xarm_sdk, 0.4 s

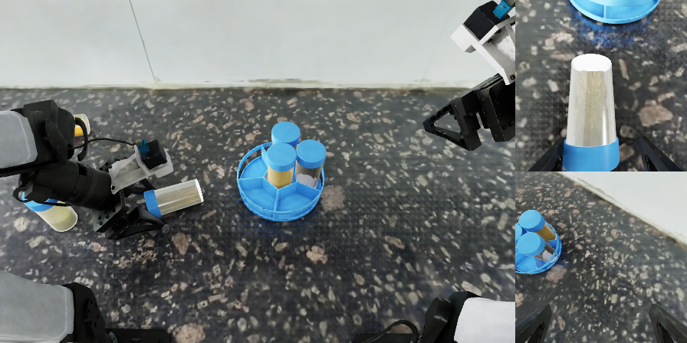R 285 -264 197, 54 39 -75, 58 -82 -1, 94. L 222 186 32, 20 -56 -80, -93 -36 2, 71. Camera -78 -1 547, 59 2 -81, 2 -100 -1
right.set_servo_cartesian([284.5, -264.2, 196.9, -179.3, -41.5, 34.8])
right.set_gripper_position(847)
left.set_servo_cartesian([222.4, 186.2, 32.3, 178.4, -36.5, -67.8])
left.set_gripper_position(640)

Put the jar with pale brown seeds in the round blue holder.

right.set_servo_cartesian([284.7, -264.1, 197.0, -179.3, -41.5, 34.8])
right.set_gripper_position(848)
left.set_servo_cartesian([232.5, 182.7, 25.9, 179.8, -37.5, -67.6])
left.set_gripper_position(645)
